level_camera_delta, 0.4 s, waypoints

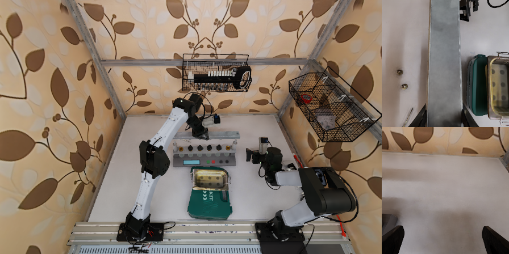R 359 789 529, -3 43 90, 100 -2 5, 103. L 72 666 534, 55 84 -2, 1 -3 -100, 38. Camera 879, -1 75 67, 100 1 0

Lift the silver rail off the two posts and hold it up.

R500500500 L503495499500501498462
